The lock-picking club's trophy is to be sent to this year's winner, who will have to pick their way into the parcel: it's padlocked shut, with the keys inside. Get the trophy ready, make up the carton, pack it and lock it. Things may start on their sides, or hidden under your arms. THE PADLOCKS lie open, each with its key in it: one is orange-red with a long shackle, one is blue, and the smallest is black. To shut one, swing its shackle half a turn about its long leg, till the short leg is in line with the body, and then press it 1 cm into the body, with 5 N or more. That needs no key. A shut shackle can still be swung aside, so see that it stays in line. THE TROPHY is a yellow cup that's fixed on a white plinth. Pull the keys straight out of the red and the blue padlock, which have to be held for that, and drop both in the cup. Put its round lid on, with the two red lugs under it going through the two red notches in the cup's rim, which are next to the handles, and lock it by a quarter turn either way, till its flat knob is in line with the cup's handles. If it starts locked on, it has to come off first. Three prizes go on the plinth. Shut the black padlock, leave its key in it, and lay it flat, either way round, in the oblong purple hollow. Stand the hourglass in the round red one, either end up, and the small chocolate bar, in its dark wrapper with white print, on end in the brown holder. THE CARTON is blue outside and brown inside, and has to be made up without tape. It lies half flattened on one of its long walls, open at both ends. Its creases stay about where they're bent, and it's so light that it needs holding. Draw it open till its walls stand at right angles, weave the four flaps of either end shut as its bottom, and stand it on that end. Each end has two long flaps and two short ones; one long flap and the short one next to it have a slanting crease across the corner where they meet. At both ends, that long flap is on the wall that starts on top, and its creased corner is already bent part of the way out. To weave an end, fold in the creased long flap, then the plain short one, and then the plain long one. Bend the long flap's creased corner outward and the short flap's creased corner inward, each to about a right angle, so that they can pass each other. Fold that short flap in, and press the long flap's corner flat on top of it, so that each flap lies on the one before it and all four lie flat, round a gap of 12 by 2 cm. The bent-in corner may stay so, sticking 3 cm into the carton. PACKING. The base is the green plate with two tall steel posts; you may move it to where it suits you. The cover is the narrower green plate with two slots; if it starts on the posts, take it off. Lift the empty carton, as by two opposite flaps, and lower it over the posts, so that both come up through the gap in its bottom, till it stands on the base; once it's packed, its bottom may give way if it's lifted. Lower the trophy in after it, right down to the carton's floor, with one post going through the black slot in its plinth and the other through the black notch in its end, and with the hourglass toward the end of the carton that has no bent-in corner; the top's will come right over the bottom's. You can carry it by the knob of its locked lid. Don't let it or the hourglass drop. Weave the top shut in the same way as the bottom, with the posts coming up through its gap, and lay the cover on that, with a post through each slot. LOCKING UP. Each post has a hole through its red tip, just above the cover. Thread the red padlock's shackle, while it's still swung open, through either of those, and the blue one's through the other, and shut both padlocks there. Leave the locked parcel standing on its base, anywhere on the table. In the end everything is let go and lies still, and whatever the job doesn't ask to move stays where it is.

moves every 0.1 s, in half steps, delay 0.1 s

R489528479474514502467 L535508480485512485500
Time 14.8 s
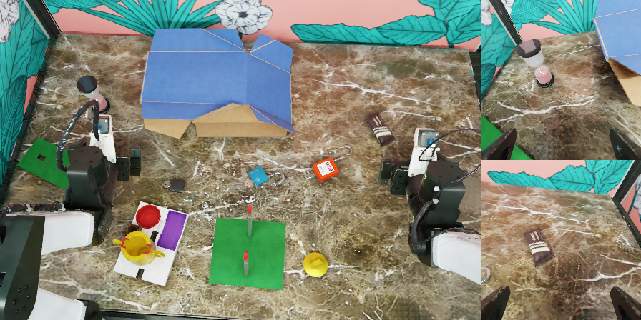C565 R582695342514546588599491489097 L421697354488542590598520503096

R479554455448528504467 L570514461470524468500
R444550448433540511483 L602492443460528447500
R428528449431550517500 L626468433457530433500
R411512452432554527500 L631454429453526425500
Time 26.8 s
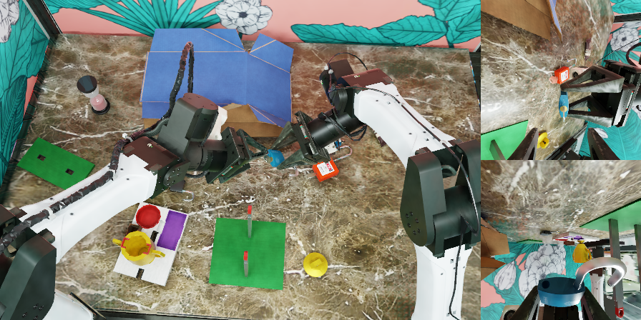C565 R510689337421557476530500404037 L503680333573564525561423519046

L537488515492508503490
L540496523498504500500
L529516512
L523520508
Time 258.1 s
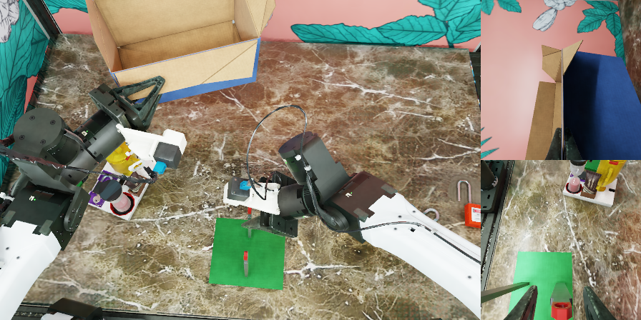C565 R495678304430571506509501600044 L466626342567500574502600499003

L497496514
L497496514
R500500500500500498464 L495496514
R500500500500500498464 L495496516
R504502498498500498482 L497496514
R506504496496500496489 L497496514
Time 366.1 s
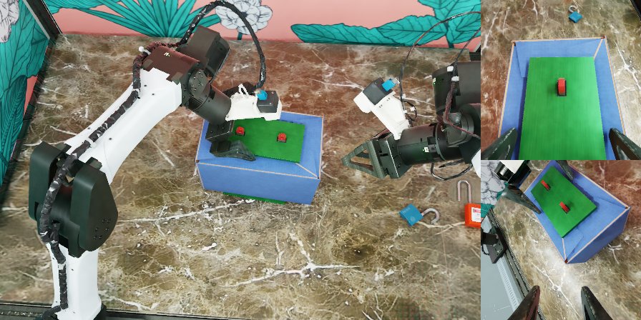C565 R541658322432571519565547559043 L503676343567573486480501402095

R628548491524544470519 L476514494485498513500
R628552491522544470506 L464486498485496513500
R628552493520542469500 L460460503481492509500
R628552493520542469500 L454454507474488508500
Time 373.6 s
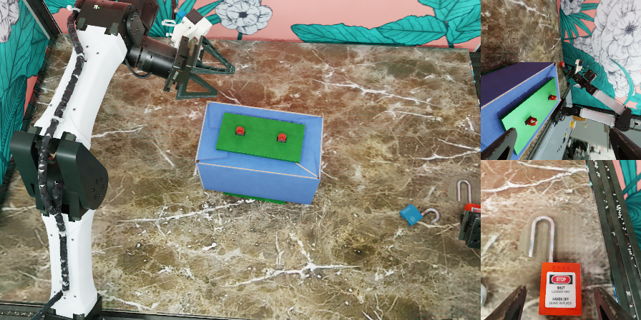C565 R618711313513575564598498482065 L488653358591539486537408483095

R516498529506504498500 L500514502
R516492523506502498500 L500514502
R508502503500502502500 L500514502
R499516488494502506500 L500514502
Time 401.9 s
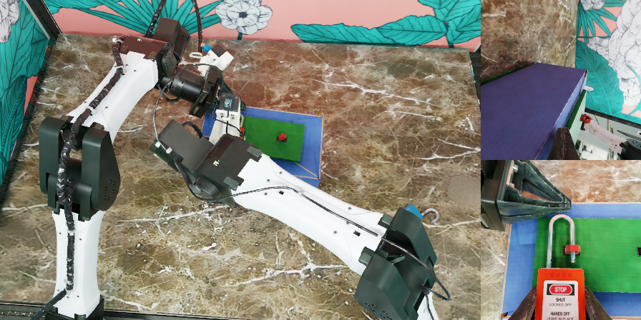C565 R488673336510576564598503481039 L497676359590541483540409493000

L501482486502500502500
R498496500 L503484488
R498496500 L503484488
R496496500 L503484488
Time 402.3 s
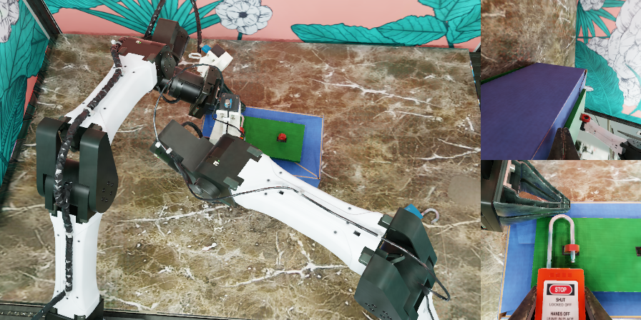C565 R488673335510576564598502481039 L497676358590541483540409493000

R496496502 L503484488
L503484488
L503486490
L502486496
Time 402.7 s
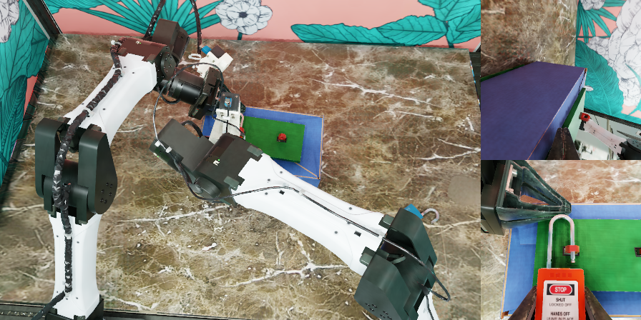C565 R488672336510576564598503481039 L497676357590541483541409493000

L500488498
L500488498
L500488498
R498504500 L500488498
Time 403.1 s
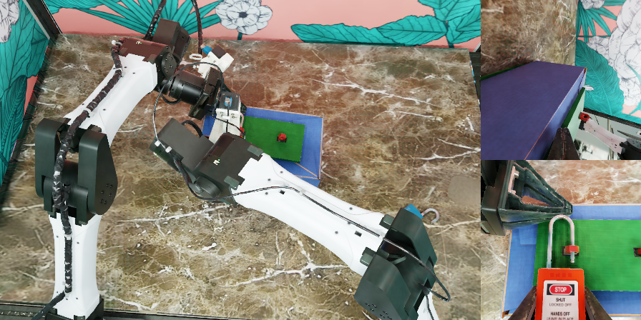C565 R488672336510576564598503481039 L497676357589541483541409493000

R498504500 L500488498
R498504500 L500488498
R498504500 L500488498
R498504500 L500488498
R498504500 L500488498
R498504500 L500488498
R498504500 L500490498
R498504500 L500494500
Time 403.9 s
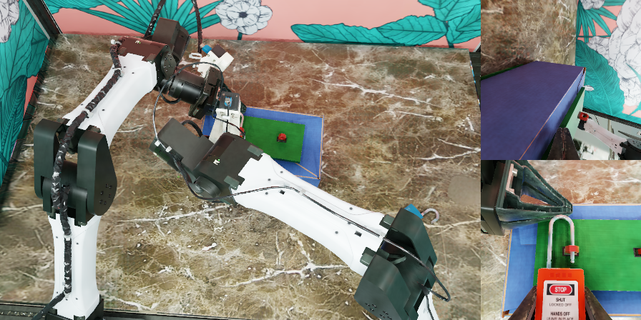C565 R488672336510576564598503481039 L497675357589542483541409493000

R498504500 L500494500
R498504500 L500494500
R498504500 L500494500
R498504500 L500494500
R498504500 L500494500
R498504500 L500494500
R498504500 L500494500
R498504500 L500494500
L500494500
L504490500504500498500
L506484500506500498500
L506486500
L506492500
L506502498
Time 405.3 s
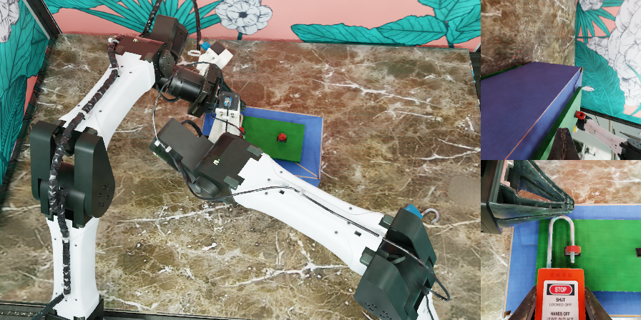C565 R488672336509576564598503482039 L497673357589542485541409491000

L504510498498502500500
L504510498
L504508498
L504508498
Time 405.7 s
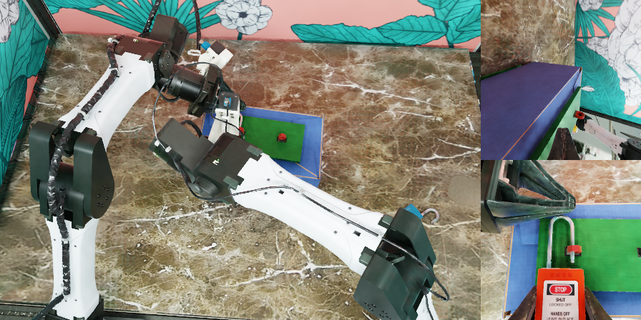C565 R487672336509577564598503482039 L497672357589543485542410491000

L504508500
L504506500
L504508500
L504508500
L506508500
L504508500
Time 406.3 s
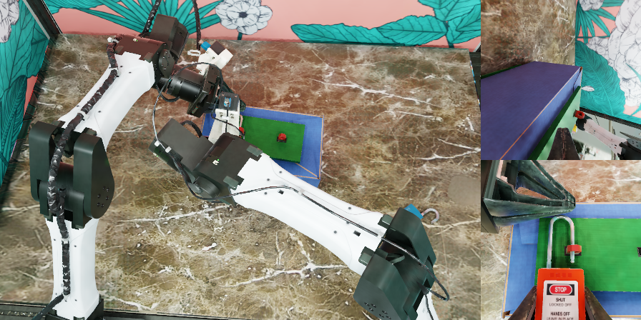C565 R488673336509577564598503482039 L497672357589543485542410491000

L504508500
L504508500
L504508502
L504508502
L508518501496502496500
L510528501494502494500
L510528501494502494500
L510528501494502494500
L506516500496502496500
L504504500500502498500
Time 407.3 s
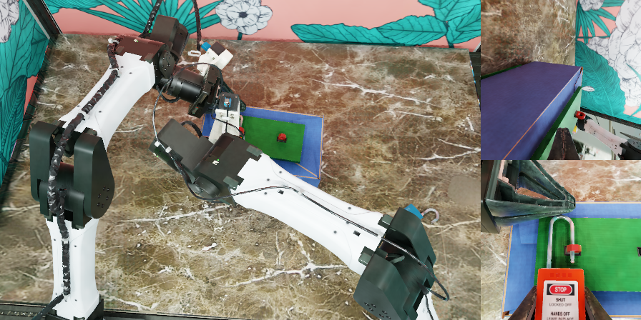C565 R488673336510577563598503482039 L497673357589543485542410491000

L504504500
L504504500
L504504500
L504504500
L504504500
L504504500
L504504500
L504504500
L504504500
L504504500
L502504500
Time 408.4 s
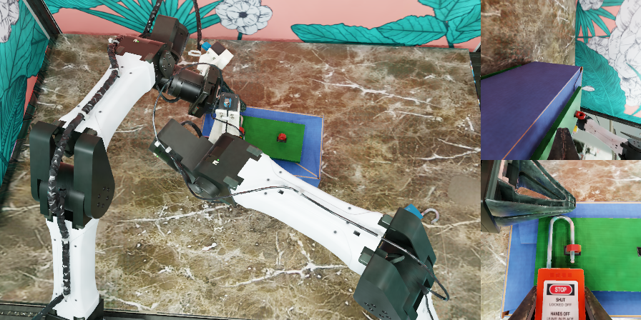C565 R488673335510577563598503482039 L497673357589543485542410490000

L502504500
L502504502
R500510502 L500506498496500498500
R502520504498500498490 L498506496494500496500
R503514510500502498490 L497508490492500497500
R505506516504502500490 L499506484488502497500
R508500528508506499490 L500508474484502497500
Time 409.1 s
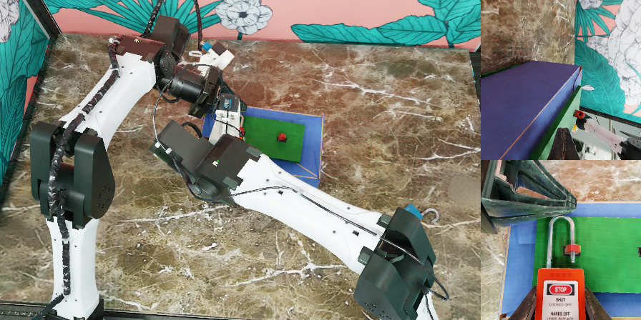C565 R488673336510576564598502481039 L497672356589542484541409491000

R513494537512508501490 L502508468480502499500
R515492539512510501490 L503510458474504500500
R515490539514510501490 L505512450468504504500
R510492531512508499490 L499512460472502506500
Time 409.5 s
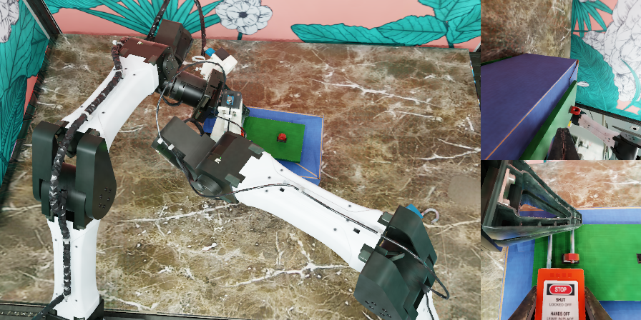C565 R489673338511575565598504480039 L499672352590538479538408496000

R510492525510506499490 L496514470480502505500
R510492523510506499490 L493516480484500507500
R507492522508506499490 L491516489488498507500
R503500508502502500490 L488516505498496506500
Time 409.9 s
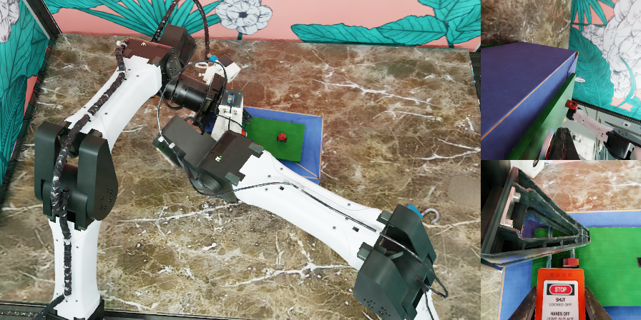C565 R489673339511574566598504479039 L499671349590537475538408501000

R495506492496498498490 L487516519506494504500
R495500482494496498490 L479510546522490504500
R494496472490494499490 L475504568536486506500
R497494478492496499490 L470504562522488506500
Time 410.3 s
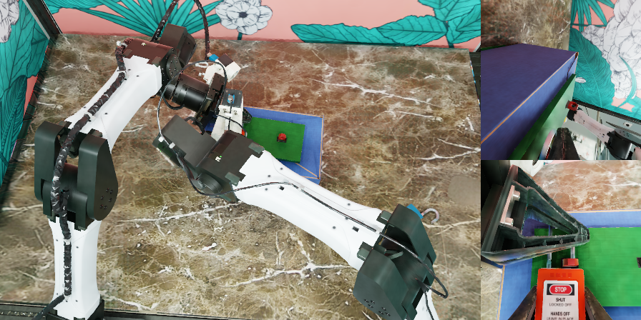C565 R489673339511574566598503479039 L499672350590537476538408499000

R499492482494496500490 L467506548503492510500
R499492486494498500490 L456490531495494508500
R499492488 L447494512487496511500
R499492488 L438494500485496511500
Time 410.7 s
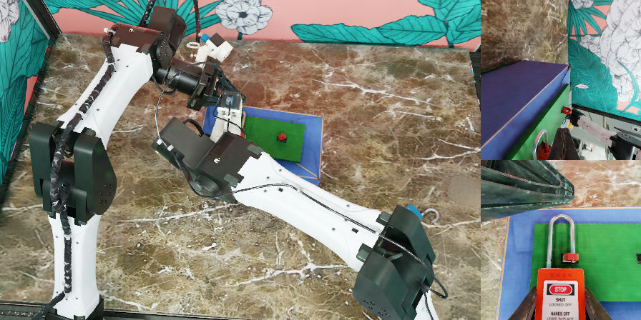C565 R489673338512575565598502480039 L496666357590539482538408492000

R499492490 L436482500491498509500
R499492490 L454486503498500506500
R499492490 L470496502500502506500
R499492490 L484516503498502506500
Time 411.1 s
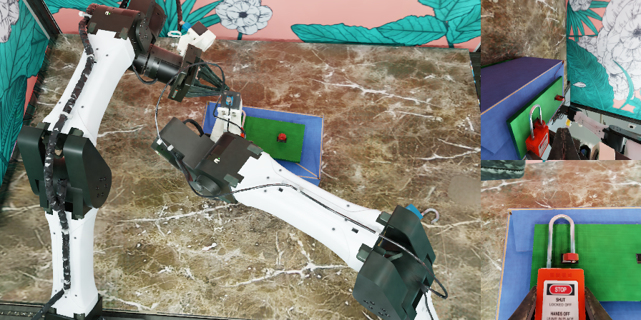C565 R489673338512575565598502480039 L489658357590540483539408491000

R499492488 L489528509498500506500
R499494490 L491534511496498506500
R499496492 L491534511496498506500
R500496494 L491534511496498504500
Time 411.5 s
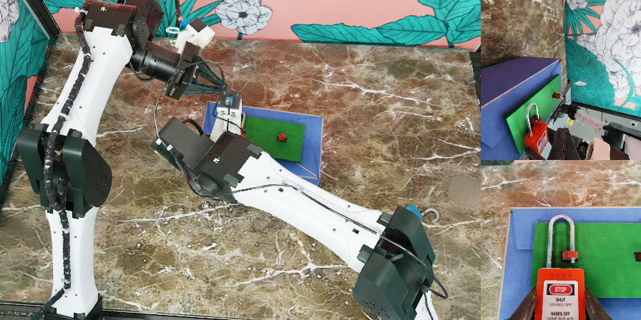C565 R489673337511576564598502481039 L488657357590540483539409489000

R500496494 L491534511494498504500
R500496496 L491534509494498506500
R500496496 L491532511494498506500
R500496496 L491534511494498504500
R500496496 L491532511496498504500
R500496496 L491532513496498504500
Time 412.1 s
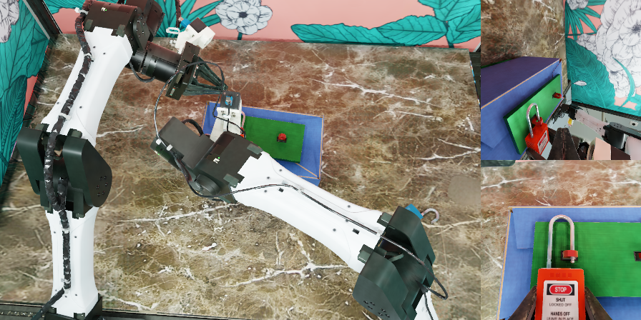C565 R489673337511576564598502481039 L488657357590540483539409489000

R500496496 L491532511496496504500
R500496496 L491532511494496506500
R500496496 L491532511494496506500
L491522513498496504500
